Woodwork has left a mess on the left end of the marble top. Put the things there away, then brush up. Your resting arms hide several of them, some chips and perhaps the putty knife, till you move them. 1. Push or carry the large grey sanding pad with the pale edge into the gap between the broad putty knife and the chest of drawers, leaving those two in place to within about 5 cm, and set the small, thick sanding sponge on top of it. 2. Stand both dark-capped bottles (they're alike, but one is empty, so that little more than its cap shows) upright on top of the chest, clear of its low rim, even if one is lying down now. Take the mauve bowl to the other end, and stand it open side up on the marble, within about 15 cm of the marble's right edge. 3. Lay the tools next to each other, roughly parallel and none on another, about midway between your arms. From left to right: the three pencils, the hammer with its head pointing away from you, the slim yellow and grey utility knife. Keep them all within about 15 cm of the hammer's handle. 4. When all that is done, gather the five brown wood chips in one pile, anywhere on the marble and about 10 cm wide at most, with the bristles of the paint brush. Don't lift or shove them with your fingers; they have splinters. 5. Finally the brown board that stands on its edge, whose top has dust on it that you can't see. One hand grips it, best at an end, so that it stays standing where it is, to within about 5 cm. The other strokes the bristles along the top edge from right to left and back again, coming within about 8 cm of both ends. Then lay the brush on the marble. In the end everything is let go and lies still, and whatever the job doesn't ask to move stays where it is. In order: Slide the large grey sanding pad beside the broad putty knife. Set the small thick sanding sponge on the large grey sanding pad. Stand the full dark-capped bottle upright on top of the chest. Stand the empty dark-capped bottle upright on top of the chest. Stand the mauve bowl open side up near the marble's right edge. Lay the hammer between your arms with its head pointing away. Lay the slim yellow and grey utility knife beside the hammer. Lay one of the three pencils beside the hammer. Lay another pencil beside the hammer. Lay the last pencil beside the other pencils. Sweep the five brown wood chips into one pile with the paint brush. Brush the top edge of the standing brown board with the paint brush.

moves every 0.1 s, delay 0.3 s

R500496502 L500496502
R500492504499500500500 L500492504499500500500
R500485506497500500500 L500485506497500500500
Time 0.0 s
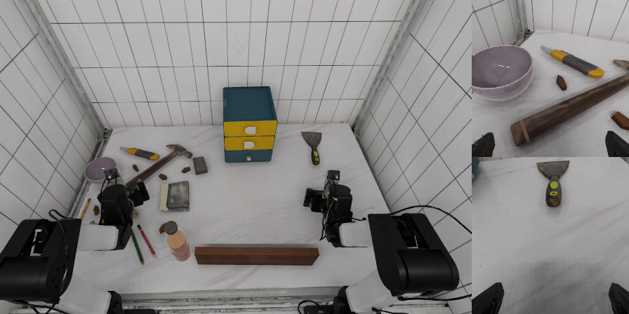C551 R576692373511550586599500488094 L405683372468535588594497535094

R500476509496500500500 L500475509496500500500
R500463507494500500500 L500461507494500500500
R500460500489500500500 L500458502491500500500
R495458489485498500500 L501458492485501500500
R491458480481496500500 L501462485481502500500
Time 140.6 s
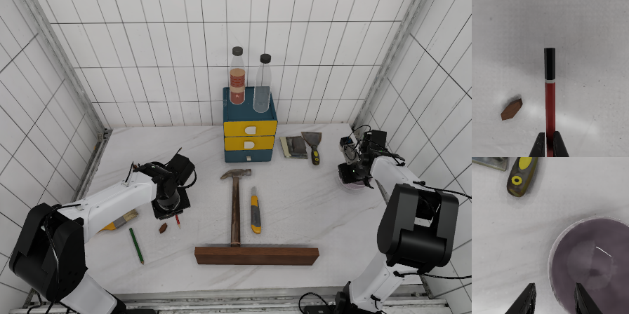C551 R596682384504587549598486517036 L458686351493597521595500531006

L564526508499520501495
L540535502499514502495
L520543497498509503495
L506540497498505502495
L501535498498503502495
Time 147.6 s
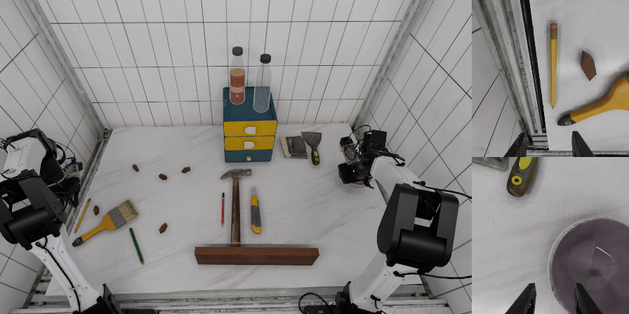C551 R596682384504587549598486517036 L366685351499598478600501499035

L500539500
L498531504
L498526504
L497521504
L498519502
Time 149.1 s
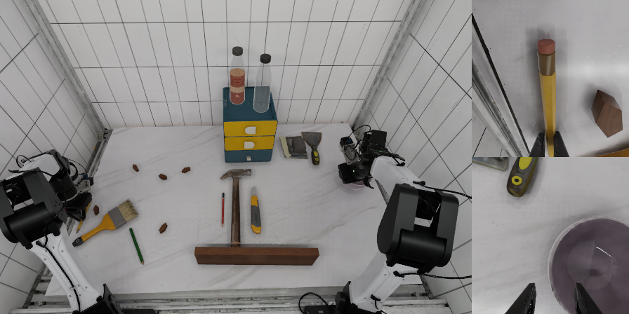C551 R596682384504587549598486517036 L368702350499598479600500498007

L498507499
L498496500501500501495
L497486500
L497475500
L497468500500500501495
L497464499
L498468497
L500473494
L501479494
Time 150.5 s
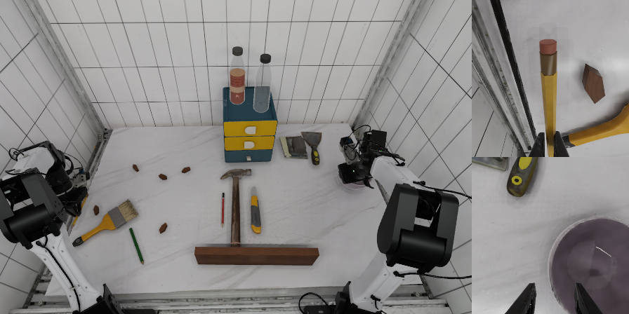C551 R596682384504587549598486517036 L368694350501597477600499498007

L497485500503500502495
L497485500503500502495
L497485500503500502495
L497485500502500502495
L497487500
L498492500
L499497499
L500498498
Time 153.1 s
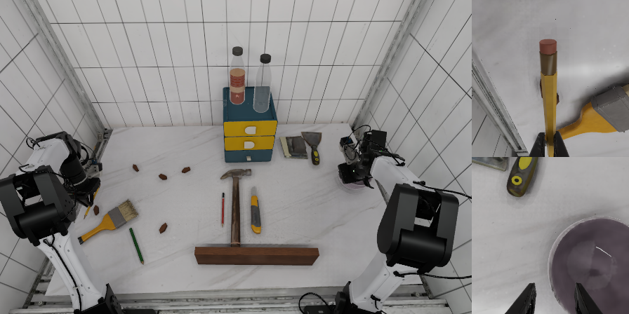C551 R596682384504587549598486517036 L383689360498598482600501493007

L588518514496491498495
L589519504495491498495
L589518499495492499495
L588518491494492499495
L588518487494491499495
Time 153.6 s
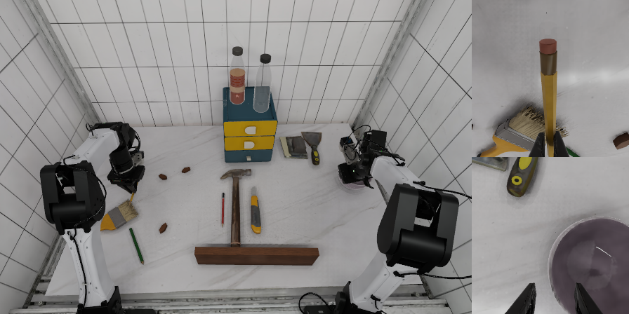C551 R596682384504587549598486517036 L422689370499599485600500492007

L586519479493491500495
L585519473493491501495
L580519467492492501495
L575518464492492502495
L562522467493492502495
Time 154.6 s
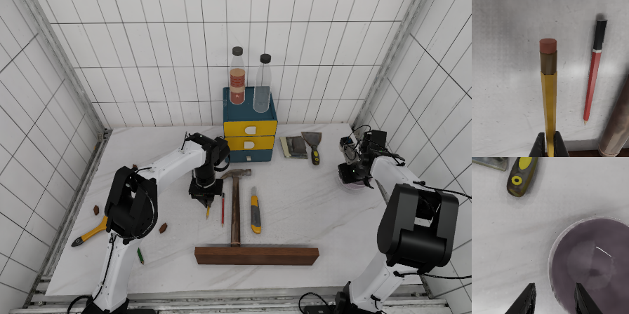C551 R596682384504587549598486517036 L480692354501598482600498494007

L501536497496496502495
L501533497497497502495
L500533496496497502495
L499534494496497503495
L500525495496497502507
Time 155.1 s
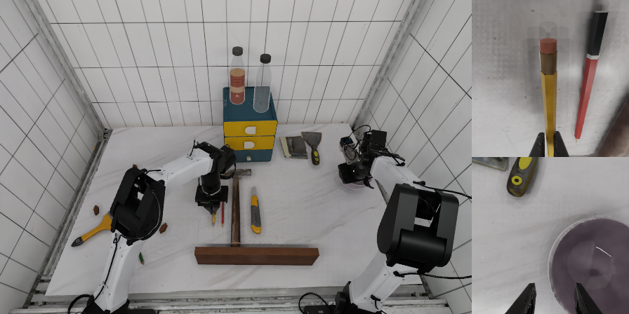C551 R596682384504587549598486517036 L481699354501598482600498497007

L501515495496498502500
L501505496497498502516
L501498496498498501516
L499483498498498501510
L497469500497498501500
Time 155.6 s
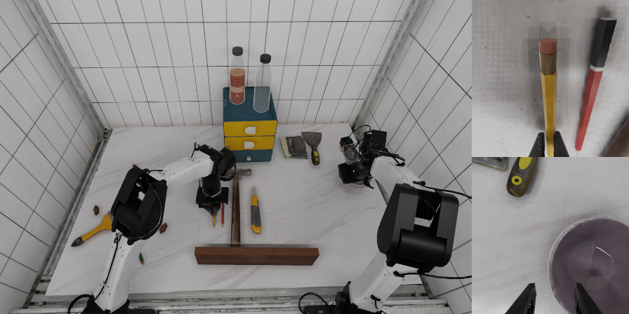C551 R596682384504587549598486517036 L481700354501598481600498497012

L476457500499494503500
L454454498499490504500
L429461489501484505507
L418468486504481504507
L415478476505480504509
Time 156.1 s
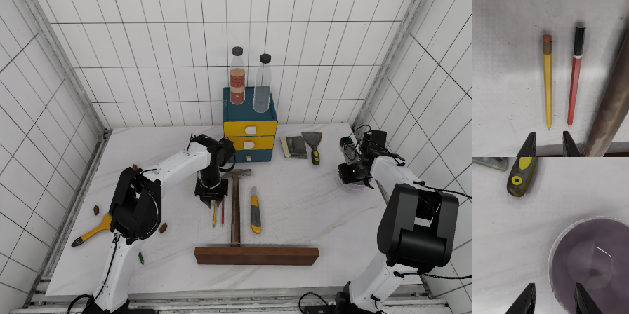C551 R596682384504587549598486517036 L475685356503599484600497504023

L419486473507480504505
L425496465508479504507
L428502459508479504505
L438509457508480505500
L447514459508482505500
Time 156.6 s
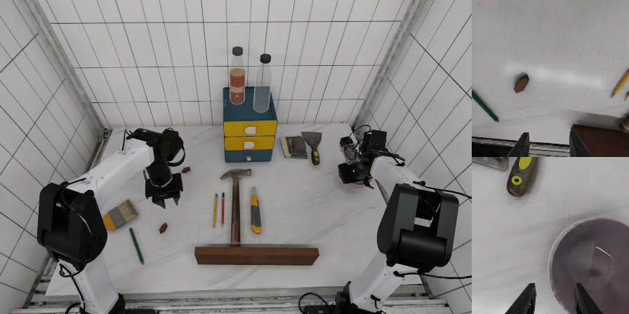C551 R596682384504587549598486517036 L443674345504599490596499529035

L464523471506487504500
L476531481504490503500
L488531494502495503500
L494528502501497502500
L498518507
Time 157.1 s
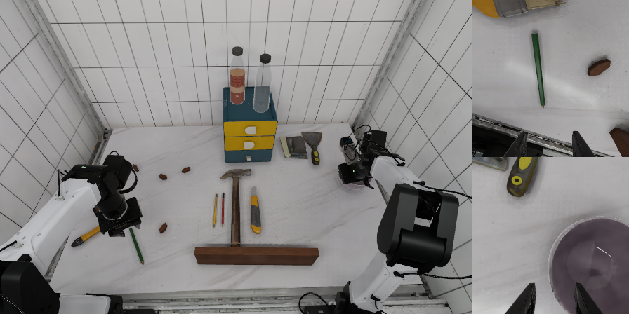C551 R596682384504587549598486517036 L423677326501600499587500550038

L498513507
L498511505
L498511502
L498511501
L498511500
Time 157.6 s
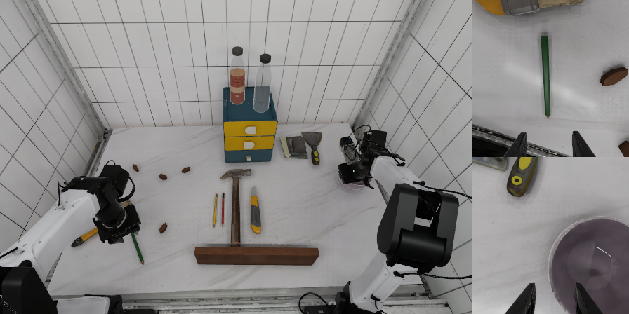C551 R596682384504587549598486517036 L422681326501600501586499551038

L498511500
L498511500
L498511499
L498511499
L498509500
L498507501
L499507500
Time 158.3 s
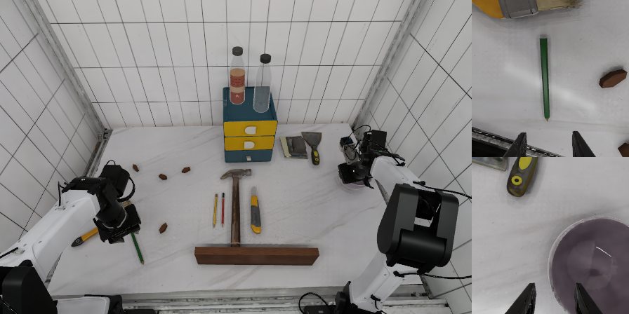C551 R596682384504587549598486517036 L422682326500600501586499551038

L499507500
L499507500
L499507500
L499507500
L499507500
L499505500
L500502500
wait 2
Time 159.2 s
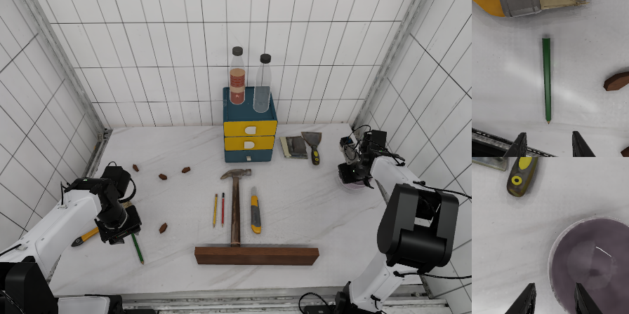C551 R596682384504587549598486517036 L422684326500600500586500551038

hold
L499506501
L498510501
L496522503
L494530505
L494535506
L495533508503502500500
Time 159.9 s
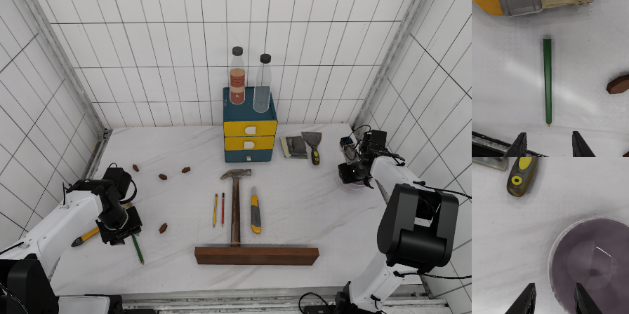C551 R596682384504587549598486517036 L421686326500600499585501552038

L498525510504503500500
L499518511505503500500
L499513510504503500500
L499511508503503500500
L499511505502503500500
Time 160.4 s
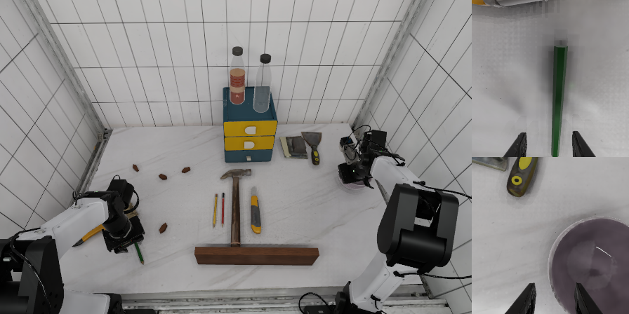C551 R596682384504587549598486517036 L420699326499600498584502553038

L499511504
L499511503
L499512502
L499512501501502500463
L499512501501502500463
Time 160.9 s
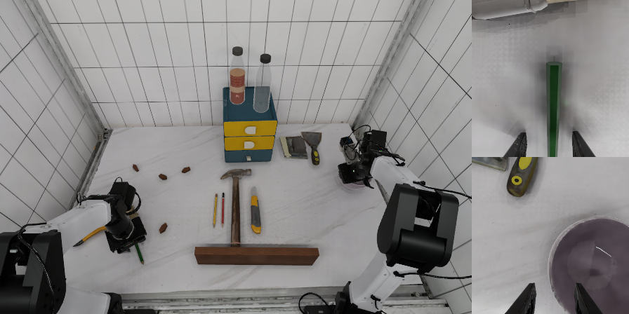C551 R596682384504587549598486517036 L420702327499600499585501553038

L499511501500502500483
L500500500500500500504
L500500500
hold
hold
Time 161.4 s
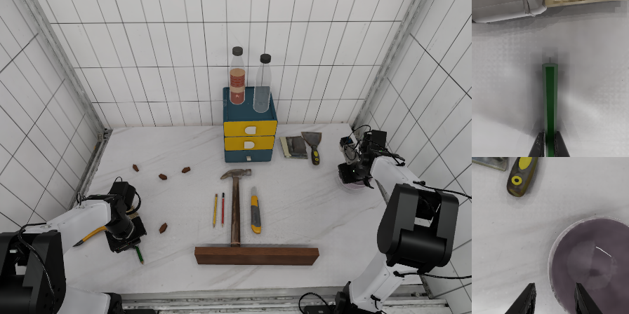C551 R596682384504587549598486517036 L420702327499600500585501553009

hold
L500502501500501500490
L500504501500501500490
L500506501500502500494
L500507500500502500494
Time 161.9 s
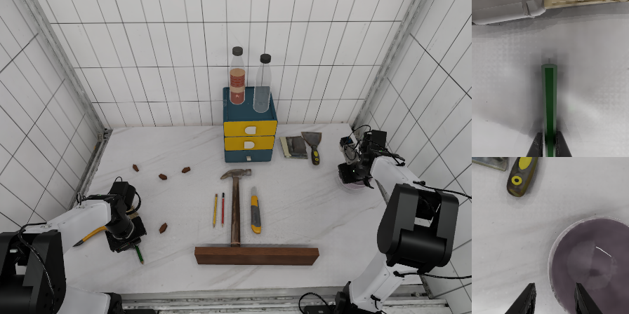C551 R596682384504587549598486517036 L419702327499600500585501553007

L500507500500502500494
L500507500
L500499501
L500492502
L500481501
L500470501
L500464501
L500464499
L500471496
L500478495
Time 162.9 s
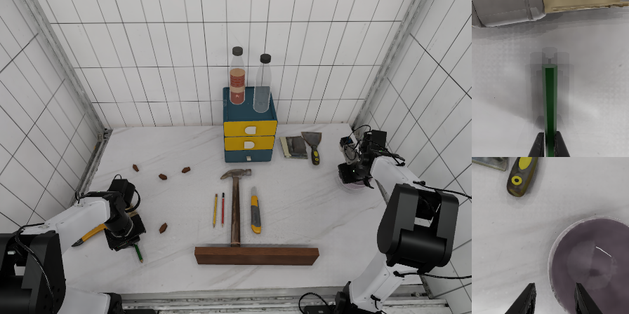C551 R596682384504587549598486517036 L419697328499600500585501553007

L500484496
L500488498
L500490500
L500490501
L500490502
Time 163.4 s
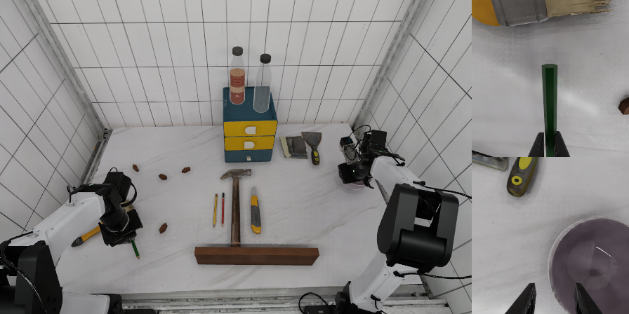C551 R596682384504587549598486517036 L419691327499600499585501553007

L500491502
L500490503503501500494
L500491503503501500494
L500491503503501500494
L500491503503501500494
L500491503503502500494
L500491503503502500494
L500492503
L500493503
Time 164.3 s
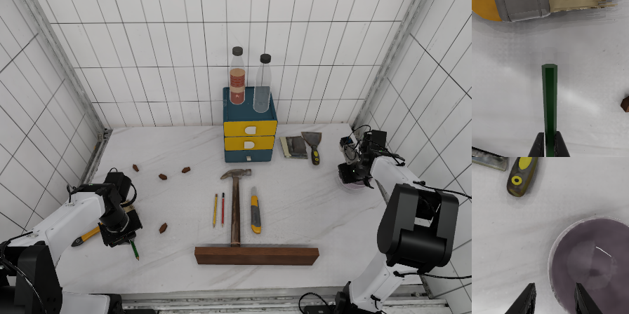C551 R596682384504587549598486517036 L419691327499600498585502553008

L500494502
L500494502
L500496501
L500496501
L500496502
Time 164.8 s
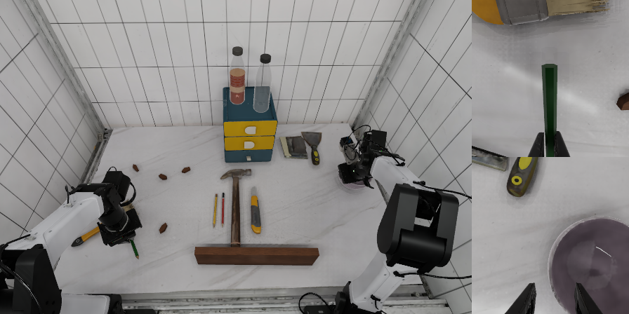C551 R596682384504587549598486517036 L419690327499600500585501553008

L500496502
L500496502
L500496501
L500496501
L500497501
L500497501
L500498501
L500497501
L505496507500503499494
L510495512499506499494
L522494525499510499494
L532496533498514500494
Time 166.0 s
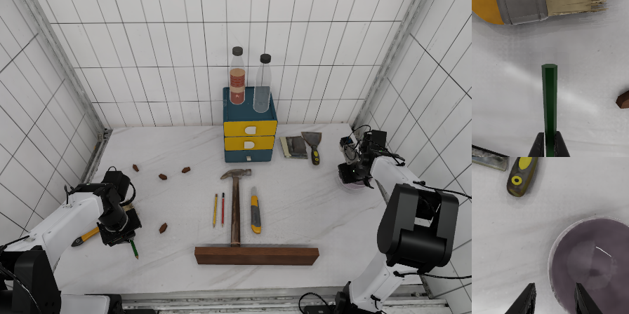C551 R596682384504587549598486517036 L419689327499600500585501552008

L549499542498518500494
L559500547498520500494
L570505544498521500494
L574509539498520500494
L575514527497519501494
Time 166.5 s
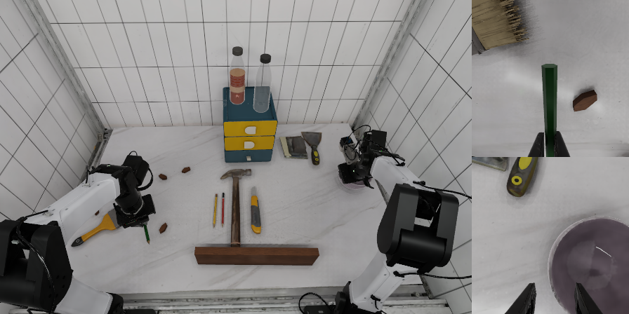C551 R596682384504587549598486517036 L437686345499600501595500531008

L574518520497517501494
L566522513498514501494
L557525510499511500494
L534532502498506501494
L517539499498503501494
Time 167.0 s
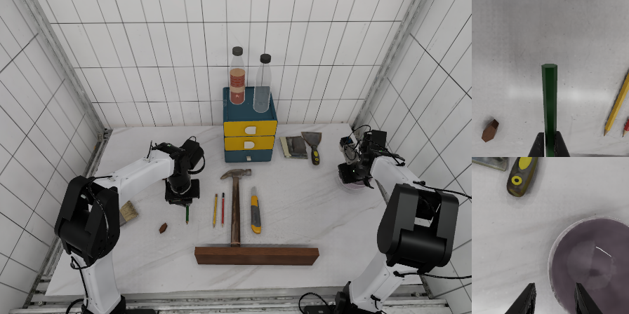C551 R596682384504587549598486517036 L465690357500600502600499504008

L506535498
L502531498
L501526499
L500524499
L499525498
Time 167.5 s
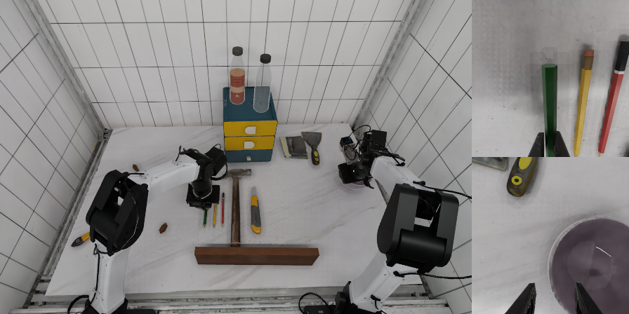C551 R596682384504587549598486517036 L474699357500600501600500497008

L499526497498498502494
L499515498498499501505
L500504498
L500497499499499501516
L501490499499499500515
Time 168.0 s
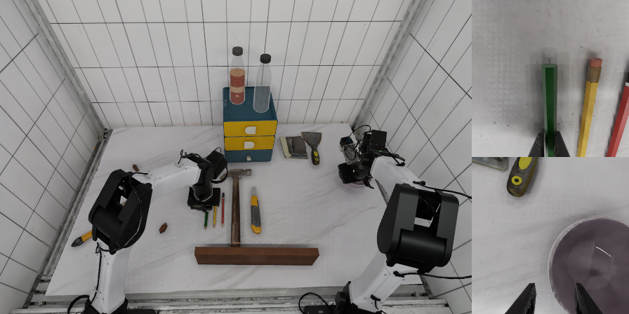C551 R596682384504587549598486517036 L474702358500600502600500497008

L500476500500498500510
L499464499
L481455503499488498500
L462449508498477496500
L436461509495463496510
